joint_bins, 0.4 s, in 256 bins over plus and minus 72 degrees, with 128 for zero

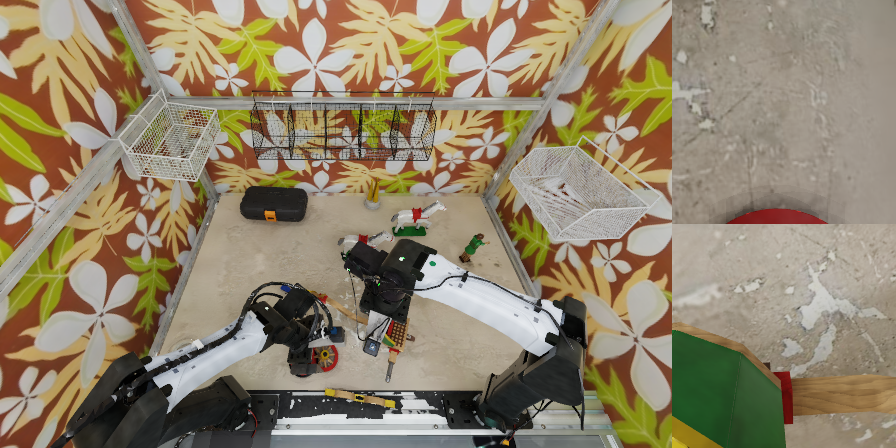R joints 55 99 92 -81 -3 -104, 178 -40 161, -3 6 -100, 36 93 4, 4. L joints -39 70 33 -37 27 51, 127 102 49, -10 -51 -86, -99 8 7, 92. Camera -50 65 799, 63 0 -78, 0 -100 0

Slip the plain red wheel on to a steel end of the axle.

128 128 128 128 128 128 0 126 134 123 138 127 125 251
